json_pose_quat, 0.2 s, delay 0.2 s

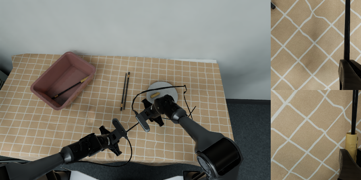R 288 -102 60, 6 19 -98, 80 58 16, 16. L 177 49 61, 22 -29 -93, -80 -60 0, 5. Camera 66 -38 874, 41 0 -91, 0 -100 0
{"right": {"position": [0.288, -0.102, 0.060], "rotation": [0.016, -0.446, -0.889, -0.101], "gripper": 0.016}, "left": {"position": [0.177, 0.049, 0.061], "rotation": [0.083, 0.878, -0.440, 0.168], "gripper": 0.005}}

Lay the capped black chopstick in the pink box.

{"right": {"position": [0.278, -0.086, 0.059], "rotation": [0.017, -0.440, -0.892, -0.100], "gripper": 0.001}, "left": {"rotation": [0.082, 0.878, -0.440, 0.168], "gripper": 0.000}}
